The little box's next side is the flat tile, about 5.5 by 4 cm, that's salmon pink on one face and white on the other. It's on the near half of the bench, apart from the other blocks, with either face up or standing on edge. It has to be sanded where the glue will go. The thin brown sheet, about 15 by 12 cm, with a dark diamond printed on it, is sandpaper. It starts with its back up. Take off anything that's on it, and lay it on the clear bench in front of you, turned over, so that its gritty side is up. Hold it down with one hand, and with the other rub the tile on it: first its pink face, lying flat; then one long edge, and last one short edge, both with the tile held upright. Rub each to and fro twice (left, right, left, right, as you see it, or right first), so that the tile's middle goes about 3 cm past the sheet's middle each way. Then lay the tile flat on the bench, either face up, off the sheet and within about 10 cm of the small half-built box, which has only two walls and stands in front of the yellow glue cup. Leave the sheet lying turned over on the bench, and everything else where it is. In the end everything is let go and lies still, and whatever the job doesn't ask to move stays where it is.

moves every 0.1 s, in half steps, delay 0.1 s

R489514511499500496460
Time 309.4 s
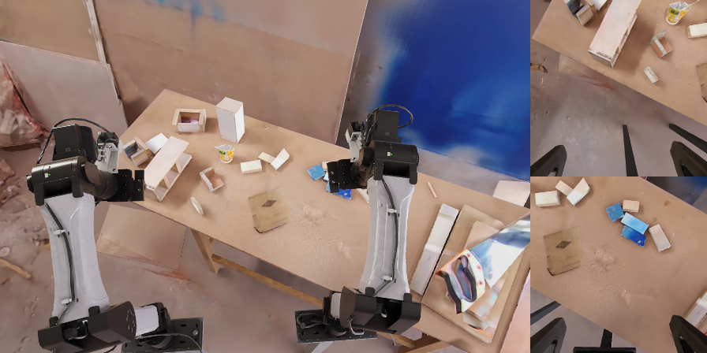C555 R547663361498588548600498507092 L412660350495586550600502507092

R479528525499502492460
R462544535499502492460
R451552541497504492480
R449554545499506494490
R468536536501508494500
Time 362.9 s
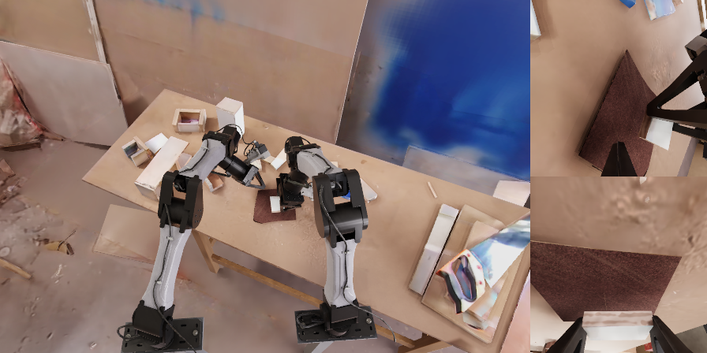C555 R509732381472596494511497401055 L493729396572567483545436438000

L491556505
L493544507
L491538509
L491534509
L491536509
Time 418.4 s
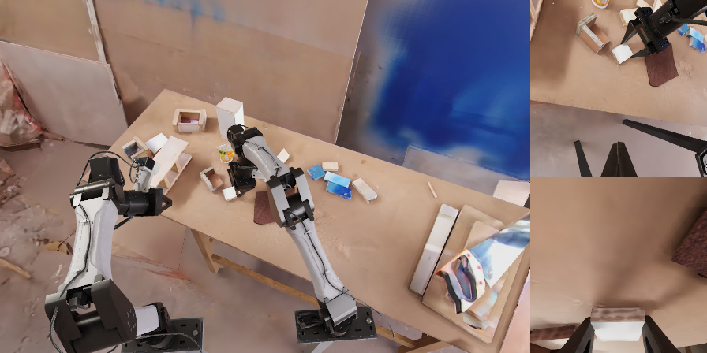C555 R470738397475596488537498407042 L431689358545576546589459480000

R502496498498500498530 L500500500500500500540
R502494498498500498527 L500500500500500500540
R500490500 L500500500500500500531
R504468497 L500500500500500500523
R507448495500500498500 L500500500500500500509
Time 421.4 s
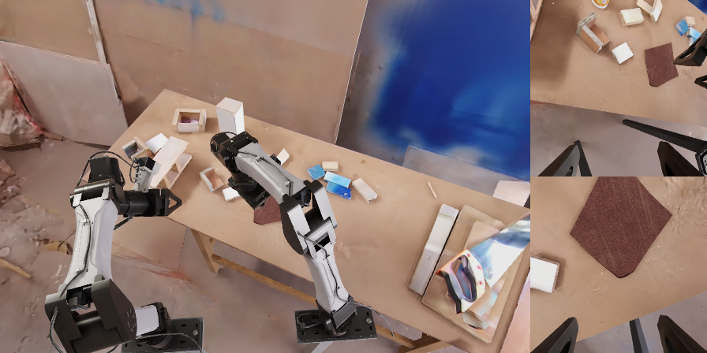C555 R488709373518598508566494425071 L431689358545576546589459480070

R506460499512496498500
R506460499510496499500
R506460497510496501500
R504462497510496501500
R502470500508498501500
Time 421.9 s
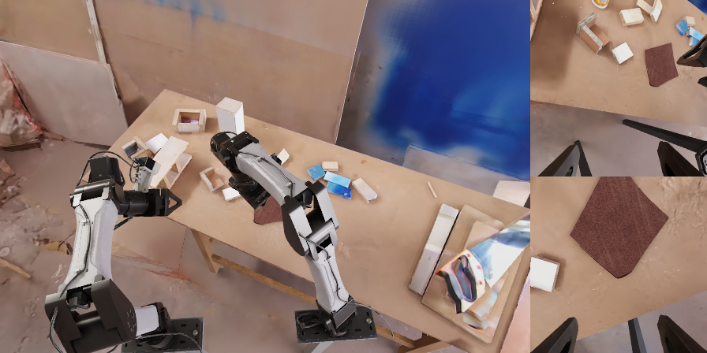C555 R489707373518598510567495426071 L431689358545576546589459480070

R502486500
hold
R499504504
R499504504
R497504504
R497504504
R499504504
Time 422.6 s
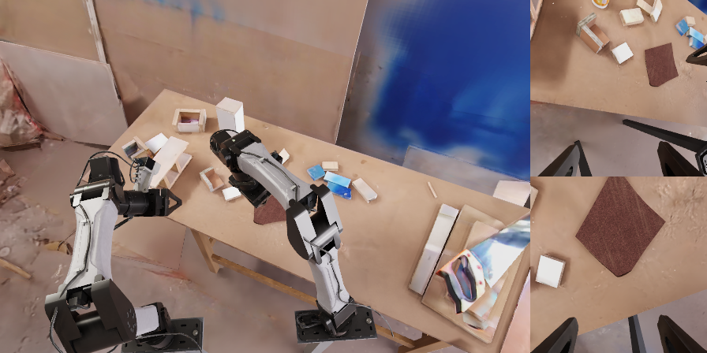C555 R489703372518598513568498426071 L431689358545576546589459480070

R498506502
R500506500
R500506502
R500506500
R498506500
R500506500
R500506502
R498506500
R500506500
R500504500
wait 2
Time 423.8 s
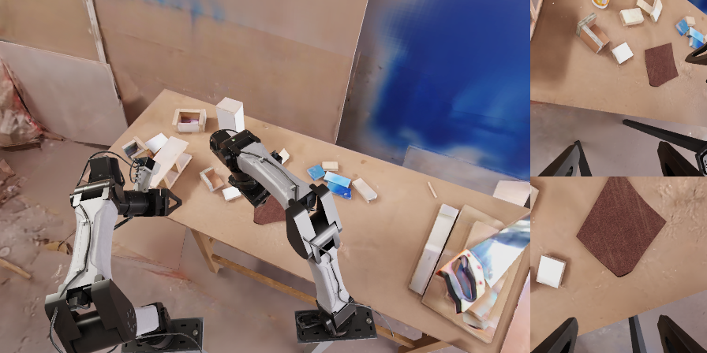C555 R489703373518598513568498426071 L431689358545576546589459480070

hold
hold
hold
hold
hold
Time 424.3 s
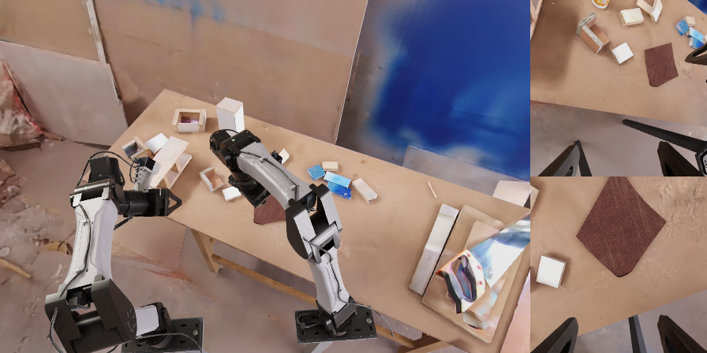C555 R489703373518598513568498426071 L431689358545576546589459480070

hold
hold
hold
hold
hold
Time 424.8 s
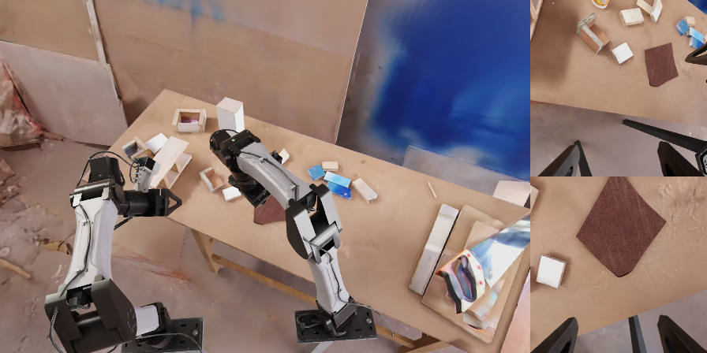C555 R489703373518598513568498426071 L431689358545576546589459480070

done
